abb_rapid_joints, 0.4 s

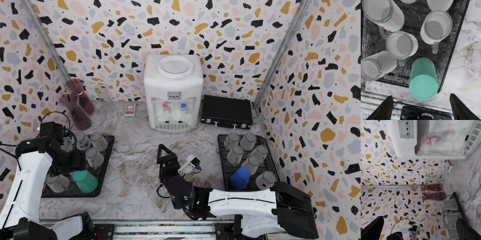R joints 77 75 39 30 55 96, 219 7 257, 93 35 -7, -6 -3 -100, 98. L joints 14 67 64 -73 -1 -1, 208 366 170, 25 8 -97, 27 -96 -1, 78. Camera -127 -31 872, 65 -3 -76, -1 -100 4
T_ROB_R: MoveAbsJ [77.3,75.2,38.5,29.7,54.9,96.3], vmax, fine, tool0;
T_ROB_R: g_MoveTo 97.8;
T_ROB_L: MoveAbsJ [14.4,66.7,64.0,-72.8,-1.3,-0.5], vmax, fine, tool0;
T_ROB_L: g_MoveTo 78.4;

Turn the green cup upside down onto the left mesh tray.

T_ROB_R: g_MoveTo 98.4;
T_ROB_L: MoveAbsJ [14.1,66.9,65.4,-74.9,-1.4,-1.3], vmax, fine, tool0;
T_ROB_L: g_MoveTo 79.5;
